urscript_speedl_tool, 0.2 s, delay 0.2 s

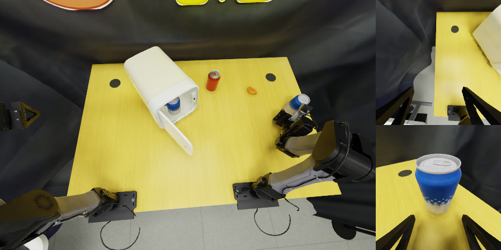R 540 677 318, 49 38 78, 85 -1 -53, 87. L -481 406 180, -6 88 48, 100 2 9, 92. Camera 717, 3 94 35, 100 -3 0

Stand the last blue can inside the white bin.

speedl(in_tool([-0.017, -0.003, 0.042, 0.01, 0.02, 0.00]), a=5) # right
rq_move(14) # right
speedl(in_tool([0.000, 0.000, 0.000, 0.00, 0.00, 0.00]), a=5) # left
rq_move(0) # left
